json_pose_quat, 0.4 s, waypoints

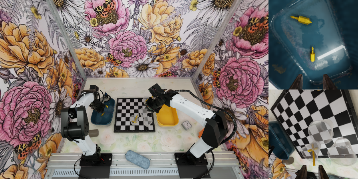R 287 -31 167, 18 42 -89, -45 -77 -46, 20. L 326 321 79, 10 -6 -99, -51 -86 0, 32. Camera -126 68 879, 64 -1 -77, -1 -100 1
{"right": {"position": [0.287, -0.031, 0.167], "rotation": [0.233, -0.940, 0.247, -0.035], "gripper": 0.020}, "left": {"position": [0.326, 0.321, 0.079], "rotation": [0.016, 0.963, -0.264, 0.058], "gripper": 0.032}}

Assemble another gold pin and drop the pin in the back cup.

{"right": {"position": [0.211, 0.027, 0.134], "rotation": [0.200, -0.948, 0.147, -0.198], "gripper": 0.021}}
